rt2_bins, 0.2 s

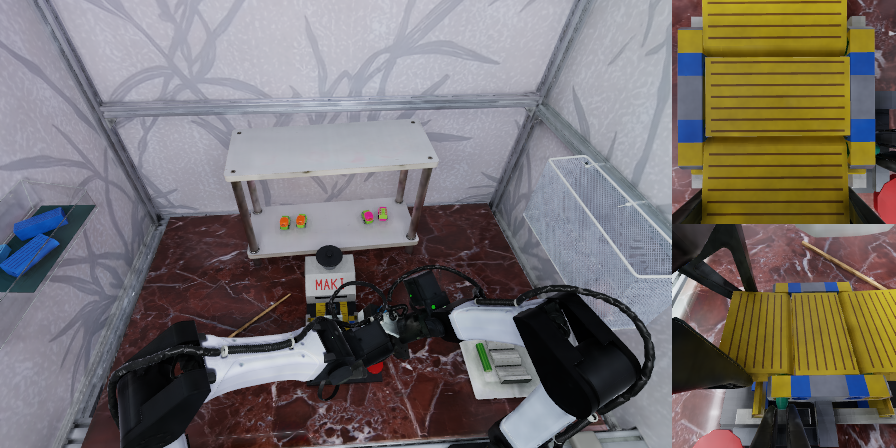R 235 -62 73, 0 84 -55, 100 -2 -2, 5. L 201 8 74, 44 0 -90, 1 -100 0, 76. Camera -116 22 828, 70 -4 -72, -6 -100 0

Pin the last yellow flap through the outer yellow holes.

0 128 128 128 128 128 128 246 128 128 128 128 128 128 69
